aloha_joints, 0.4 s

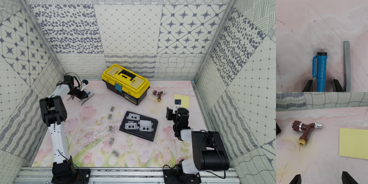R joints -1 85 23 38 -3 2, 387 -297 97, 91 6 -41, 3 -100 -6, 55. L joints 13 141 118 -45 20 40, 561 370 17, 39 -28 -88, -53 -85 3, 28. Camera -109 -63 886, 63 0 -77, 0 -100 0
[0.224, 2.469, 2.061, -0.780, 0.349, 0.700, 0.32, -0.024, 1.483, 0.397, 0.663, -0.057, 0.034, 0.63]

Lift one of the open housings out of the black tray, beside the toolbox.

[0.204, 2.081, 1.620, -0.571, 0.353, 0.566, 0.33, -0.006, 1.315, 0.515, 0.289, -0.166, -0.122, 0.62]
